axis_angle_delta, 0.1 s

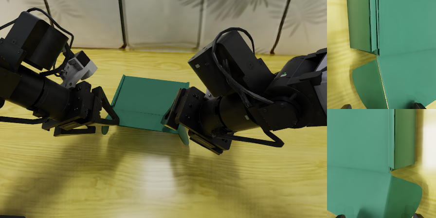R 191 -37 87, 40 49 -77, -10 -81 -57, 64. L 200 114 76, 23 -58 -79, -12 -82 56, 61. Camera -148 -21 514, 67 3 -75, 5 -100 0

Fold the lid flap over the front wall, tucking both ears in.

right position: -0.3 0.0 -2.2; rotation: -0.87 0.48 0.08 0.8; gripper: 6.3
left position: 0.3 -0.2 -0.9; rotation: -0.64 -0.67 0.38 1.1; gripper: 6.2
